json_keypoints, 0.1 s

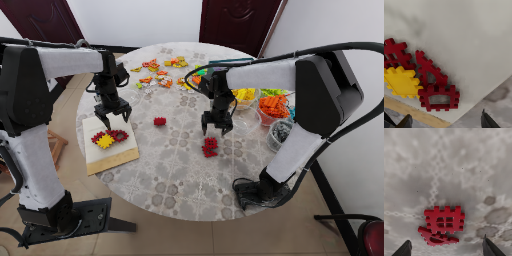R 239 -179 56, -15 2 -99, -13 -99 0, 70. L 321 202 61, -24 5 -97, 64 -74 -20, 67. Camera -79 -1 563, 56 -15 -81, -15 -99 8
{"right": {"points": [257.5, -181.2, 174.1, 244.9, -134.6, 55.4, 232.9, -223.8, 55.8]}, "left": {"points": [349.1, 195.6, 176.9, 348.3, 169.9, 52.0, 292.9, 234.1, 69.1]}}

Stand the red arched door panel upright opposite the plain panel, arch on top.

{"right": {"points": [258.0, -181.9, 166.9, 241.7, -134.3, 49.1, 230.4, -223.3, 48.9]}, "left": {"points": [349.1, 195.4, 176.9, 347.9, 170.1, 52.1, 293.1, 233.4, 69.0]}}
